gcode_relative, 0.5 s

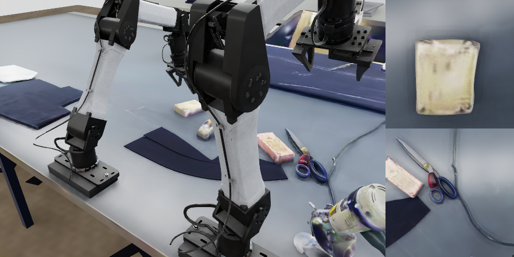R 277 -282 326, 49 -3 -87, -4 -100 1, 95. L 456 235 106, 16 -7 -98, -30 -95 2, 94. Camera -377 -412 535, 70 52 -50, 59 -80 0

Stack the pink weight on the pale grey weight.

T2 G91 G1 X12.9 Y-66.4 Z-3.7 A-1.5 B1.5 C12.4 S94.6
